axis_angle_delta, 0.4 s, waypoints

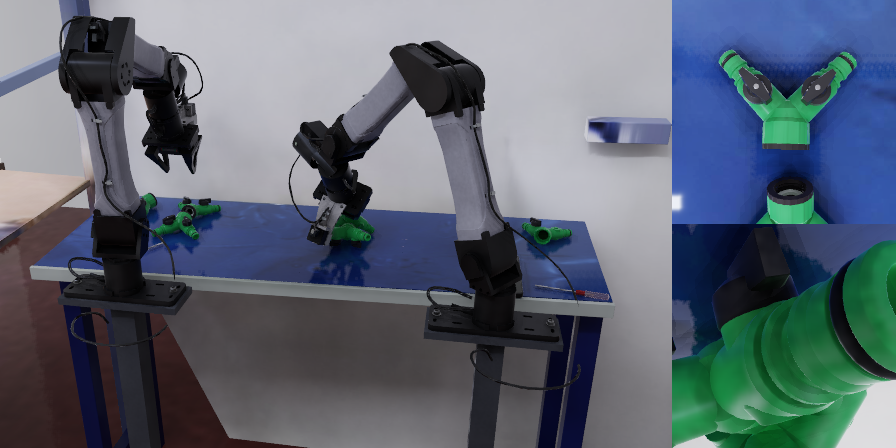R 332 -26 61, 67 -5 -74, 31 92 22, 33. L 341 336 134, 39 1 -92, 0 -100 -1, 54. Camera -1010 -241 610, 91 16 -39, 18 -98 0

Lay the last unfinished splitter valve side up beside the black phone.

right position: 0.0 0.0 3.5; rotation: -0.96 0.24 -0.12 0.4; gripper: 0.0
left rotation: -0.70 -0.50 -0.52 0.2; gripper: 5.4
